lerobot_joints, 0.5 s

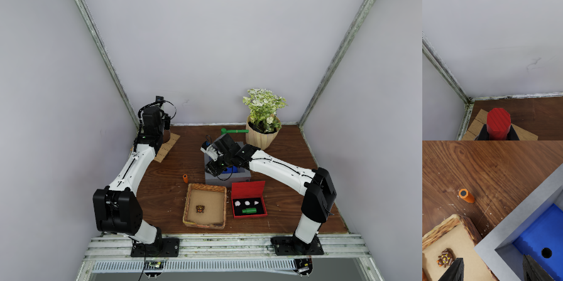R joints 48 103 89 -39 -6 2, 303 63 186, 30 51 -81, 77 -63 -11, 61. L joints -4 89 78 -5 -13 12, 499 304 347, 96 15 -25, 8 -96 -27, 17. Camera -121 62 873, 65 0 -76, -1 -100 -1
{"right_j1.pos": 47.6, "right_j2.pos": 103.3, "right_j3.pos": 88.9, "right_j4.pos": -38.9, "right_j5.pos": -6.3, "right_j6.pos": 1.6, "right_grip.pos": 65, "left_j1.pos": -4.2, "left_j2.pos": 88.5, "left_j3.pos": 78.3, "left_j4.pos": -4.7, "left_j5.pos": -13.3, "left_j6.pos": 12.3, "left_grip.pos": 18}

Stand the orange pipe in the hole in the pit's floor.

{"right_j1.pos": 59.8, "right_j2.pos": 132.2, "right_j3.pos": 120.7, "right_j4.pos": -44.7, "right_j5.pos": 7.8, "right_j6.pos": 13.0, "right_grip.pos": 65, "left_j1.pos": -4.2, "left_j2.pos": 88.5, "left_j3.pos": 78.3, "left_j4.pos": -4.7, "left_j5.pos": -13.3, "left_j6.pos": 12.3, "left_grip.pos": 0}
